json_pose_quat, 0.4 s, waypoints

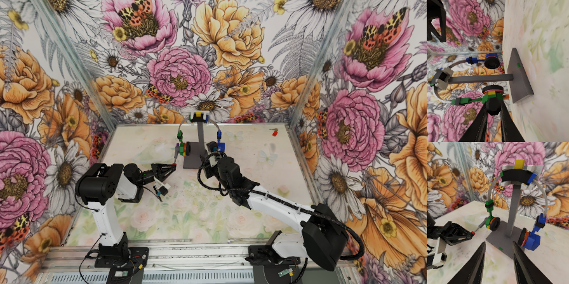R 323 -36 249, 84 49 -22, 50 -86 0, 43. L 357 136 100, 43 -90 -4, 1 5 -100, 20. Camera -140 -58 887, 64 -1 -77, -1 -100 0
{"right": {"position": [0.323, -0.036, 0.249], "rotation": [0.161, -0.754, -0.204, -0.603], "gripper": 0.043}, "left": {"position": [0.357, 0.136, 0.100], "rotation": [0.165, -0.149, 0.706, -0.673], "gripper": 0.020}}

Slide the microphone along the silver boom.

{"right": {"rotation": [0.161, -0.753, -0.205, -0.604], "gripper": 0.044}, "left": {"position": [0.355, 0.136, 0.104], "rotation": [0.167, -0.142, 0.705, -0.675], "gripper": 0.018}}
